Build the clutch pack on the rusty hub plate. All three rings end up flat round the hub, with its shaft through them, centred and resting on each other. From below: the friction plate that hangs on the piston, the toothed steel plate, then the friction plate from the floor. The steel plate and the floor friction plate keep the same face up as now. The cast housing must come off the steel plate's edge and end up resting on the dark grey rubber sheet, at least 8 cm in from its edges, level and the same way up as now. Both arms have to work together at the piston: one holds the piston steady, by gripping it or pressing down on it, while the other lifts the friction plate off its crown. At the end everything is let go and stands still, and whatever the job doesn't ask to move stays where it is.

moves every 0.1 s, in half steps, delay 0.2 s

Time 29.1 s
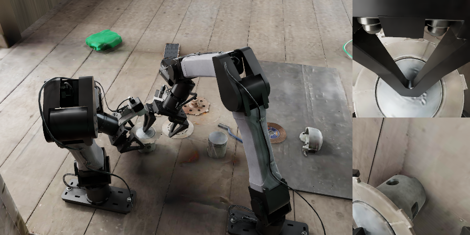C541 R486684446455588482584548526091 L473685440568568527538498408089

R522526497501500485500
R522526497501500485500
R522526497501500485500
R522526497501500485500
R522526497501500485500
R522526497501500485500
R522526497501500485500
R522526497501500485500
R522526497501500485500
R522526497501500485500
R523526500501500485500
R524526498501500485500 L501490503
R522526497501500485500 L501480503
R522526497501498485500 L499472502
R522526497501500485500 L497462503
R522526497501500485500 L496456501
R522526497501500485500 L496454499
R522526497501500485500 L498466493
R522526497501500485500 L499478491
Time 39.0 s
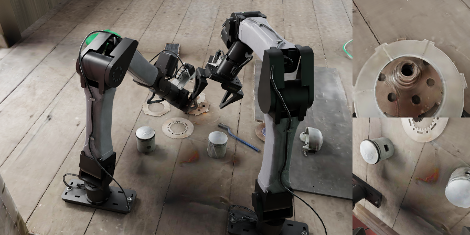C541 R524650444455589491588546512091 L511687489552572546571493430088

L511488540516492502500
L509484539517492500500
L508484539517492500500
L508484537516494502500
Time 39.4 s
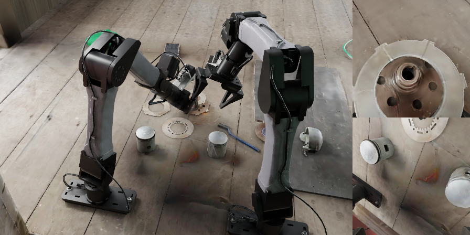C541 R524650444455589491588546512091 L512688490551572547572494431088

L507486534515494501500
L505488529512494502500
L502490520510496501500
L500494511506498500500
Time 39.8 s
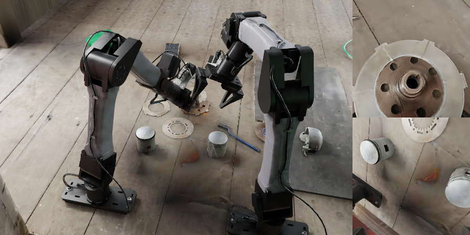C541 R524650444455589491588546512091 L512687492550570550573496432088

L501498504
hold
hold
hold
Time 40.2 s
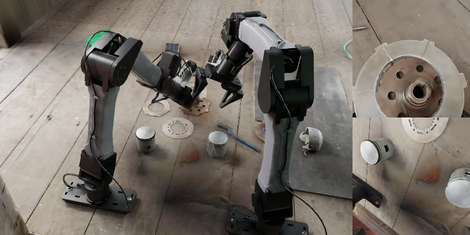C541 R524650444455589491588546513091 L513686495550568554574499433088

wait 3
L503514492
L507522487497500501500
L508528484
L502528482
L495528483488498511500
L491532484478496520500
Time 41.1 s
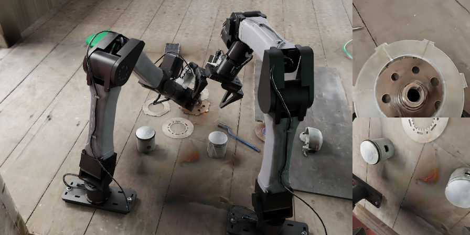C541 R524650444455589491588546513091 L515688494551568553573500432088

L491532484472496524500
L490526486470498525500
L483532481476498521500
L478540477479498516500
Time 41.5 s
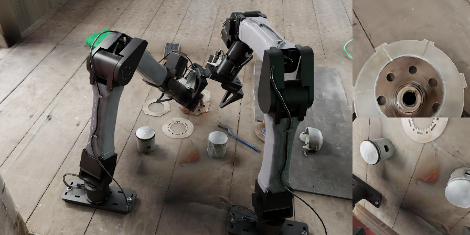C541 R524650444455589491588546513091 L516689494546573550573500432088

L478546473483498513500
L482536479486498510500
L483526481490500509500
L485520482491500507500
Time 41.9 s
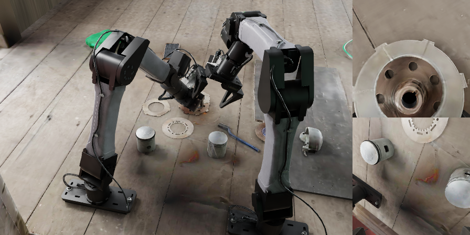C541 R524650444455589492588546513091 L516692494542578545574499432088

L486518485492500506500
L486518485492500506500
L486518485492500506500
L486516485494500506500
L489514488494500504500
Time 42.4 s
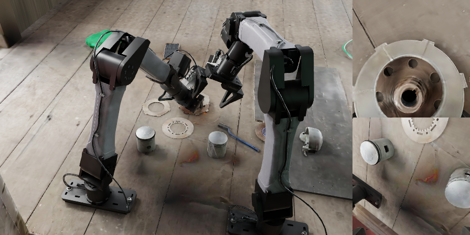C541 R524650444455589492588546513091 L515692494542579545574499432088

L491512490
L492508493
L493508495
L495504496
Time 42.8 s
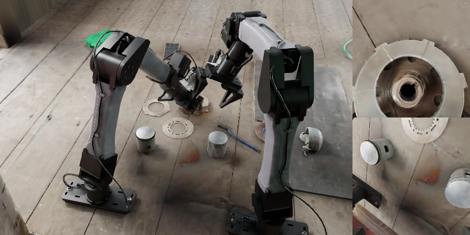C541 R524650444455589492588546513091 L515693492541581543574498433088

hold
hold
hold
hold
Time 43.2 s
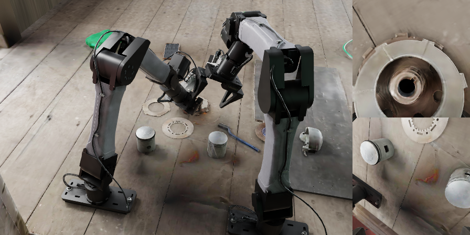C541 R524650444455589492588546513091 L514694491540581542574498432088

R500502500500500500460 L502498501500500500514
R500502500500500500460 L502498501500500500505
R500502500500500500474
R500502500499500502493
hold
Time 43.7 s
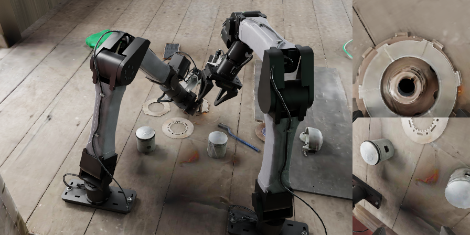C541 R524650444455589492588546513051 L514694491540581542574498432091

hold
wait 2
L496480499
L493460495
L492438493
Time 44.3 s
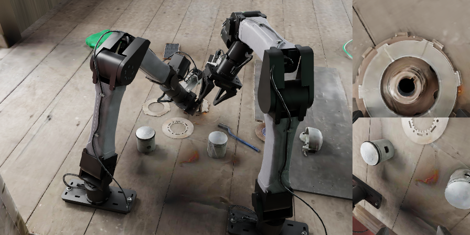C541 R524650444455589492588546513047 L514694491540581542574498432091

L494410494
R494512506503496497500 L481396500504498499500
R488522515509492493500 L468396506502498501500
R484536526515488486500 L440424513493496508500
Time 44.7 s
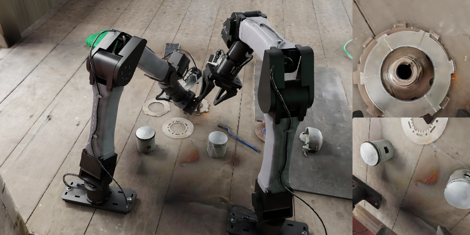C541 R524650445455589493588546513047 L512689488539583539574498432091

R482550534521486482500 L417454517485496514500
R482556538523484478500 L411476513477496517500
R484560545525484477500 L410486508474498519500
R484560552528482476500 L411498505471500522500
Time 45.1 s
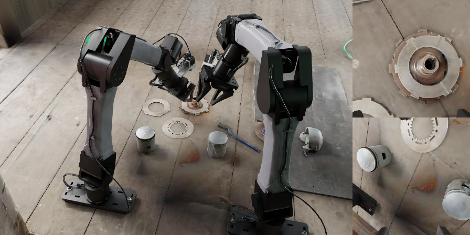C541 R522654447458591497589542519047 L503680492533586539576500435091

R485562554530482477500 L411510500467500522500
R483564555530482475500 L408514497465500521500
R484564558532482475500 L408512495465500521500
R484558556532484475500 L415510493468500518500
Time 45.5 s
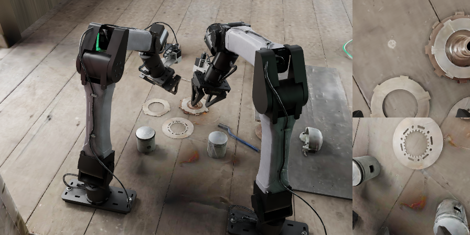C541 R519661452466594504590531531047 L489677497524592531578500438091

R490544545524488481500 L443508488476500515500
R491540543524488481500 L455508484479500512500
R491540543524488481500 L465508485481502510500
R489544538522488480500 L465506492484500509500
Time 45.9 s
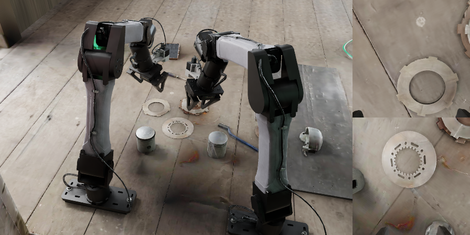C541 R516668458472595513589520540047 L478678499516596521579500439091

R489542536519490481500 L463506496487498508500
R491536533518492485500 L470506494487498508500
R494530530515492486500 L481504493490500505500
R495528526515492486500 L487504493490500503500
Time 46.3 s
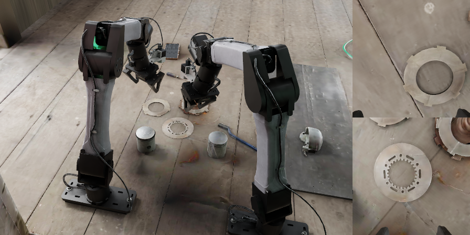C541 R514672462477595520588512546047 L474678499513598516579500439091

R494528523513494488500 L491504490493500502500
R493530521513494488500 L490504492493500502500
R493528521511494487500 L491504495493500502500
R496524518508494488500 L491504495493498502500
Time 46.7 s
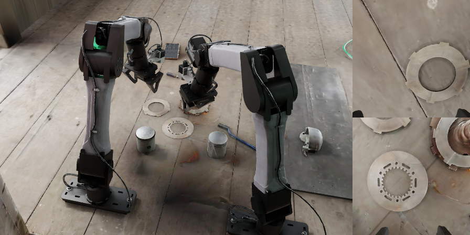C541 R514674464479595525587507549047 L473678499511598514579500439091

R497520514508496490500 L493504495
R498516512507498492500 L495504496
R499514510505498491500 L497502497
R499514508505498491500
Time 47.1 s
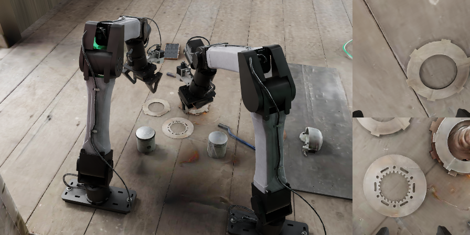C541 R513676466480594526586504550047 L472678498511599512579499439091

R499514508505498493500
R498512506502498494500
R501510504
R501506503
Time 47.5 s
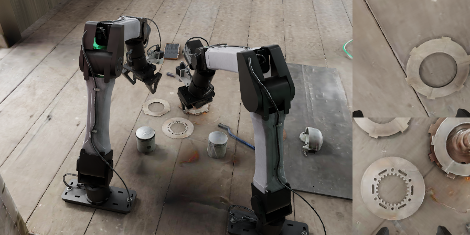C541 R513677466482594528586502551047 L472678498510599511580498439091

hold
R499496502
R497496501
R498496499
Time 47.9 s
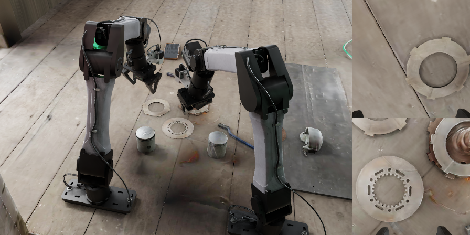C541 R513678467483595528586500551047 L472678498510599511580498439091

R498496499
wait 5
R495514509 L507518505502500501460
R492532516 L512538508502500501460
R489556526 L518560510501500498470
R488566528 L521574507500500500490
R489564526 L522576504498500499494
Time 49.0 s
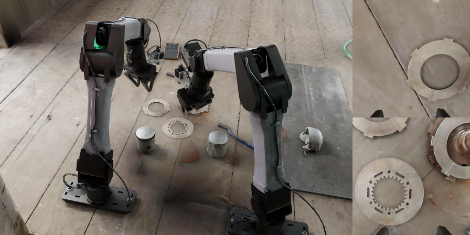C541 R512681468483595528586500551047 L472681499510599512580499440048

R491544520 L522556504
R493536513 L520544503
R498534506 L519538500
R499538502 L517540495
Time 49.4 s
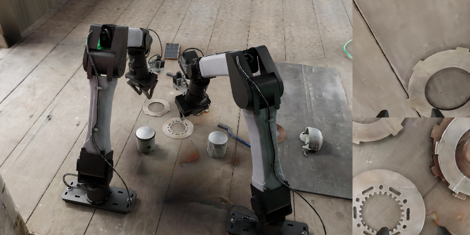C541 R511688471483595528586500551047 L472689500510599510580498440043

R501538496 L515538493
R501534496 L516532491
R502528494 L515526493
R501526496 L516524491
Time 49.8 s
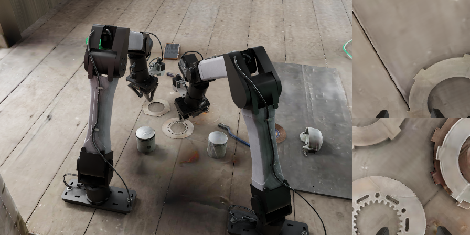C541 R511691472483594529586500551047 L473693501510599511580499440043

R502526494 L515526488
R503526492 L513526488
R503526492 L513526488
R503526492 L515524488
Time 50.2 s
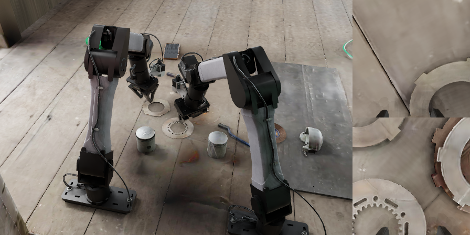C541 R510693473483594530586500551047 L473694501510599512580499440043

R503528492 L514526486
R503528491 L514526486
R503528491 L514526486
R503524491 L513522488
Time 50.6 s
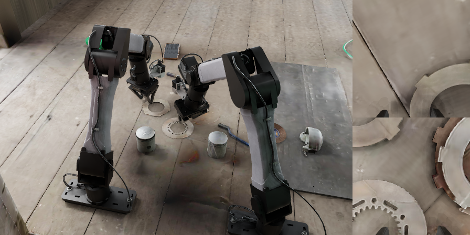C541 R510694473483594530586500551047 L473695501510599512580499440043

R503522492 L515520488
R503520492 L513518488
R503520492 L514518486
R503520491 L514518486
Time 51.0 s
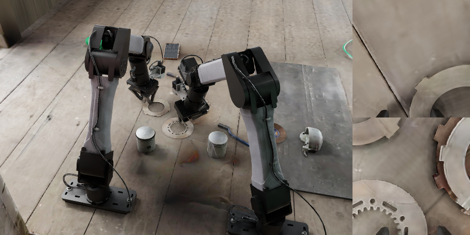C541 R510695473483594530586500551047 L473696501510599512580499440043

R503516492 L512514489
R502510494 L510510491
R503504499 L508510490
R503504497 L508510490
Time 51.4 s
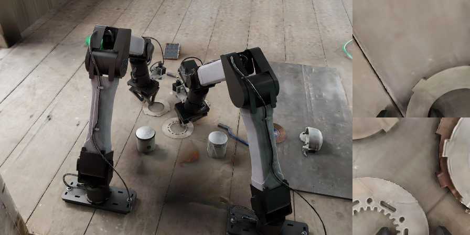C541 R511696472483594529586500551047 L473697501510599512580499440043

R503504497 L508510490
R503504497 L508510490
R503504497 L508510490
R503504497 L508510490
R503504497 L508510490
R503504497 L508510490
R501504496 L508510490
R501504496 L508510490
R501504496499500497475 L508510490498502499471
R503504497501500498475 L508510490498502499471
R503504497498500499487 L503510491498502499485
R504504495499502497493 L501510492498500499493
